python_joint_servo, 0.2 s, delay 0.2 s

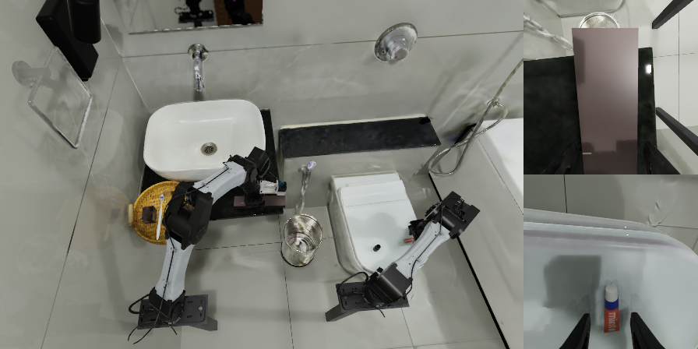R joints -54 173 107 -24 0 31, 256 -661 -283, -1 0 -100, -100 -10 1, 37. L joints -35 129 99 -52 13 58, 352 15 25, -3 -25 -97, -100 7 1, 59. Camera -116 21 986, 52 -2 -86, -7 -100 -2
right.servo_j([-0.939, 3.027, 1.873, -0.427, 0.005, 0.533])
right.gripper.move(0.037)
left.servo_j([-0.615, 2.259, 1.724, -0.913, 0.226, 1.007])
left.gripper.move(0.059)

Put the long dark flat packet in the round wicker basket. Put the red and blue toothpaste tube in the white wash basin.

right.servo_j([-0.938, 3.077, 1.916, -0.424, 0.005, 0.538])
right.gripper.move(0.024)
left.servo_j([-0.613, 2.260, 1.705, -0.894, 0.220, 1.009])
left.gripper.move(0.045)
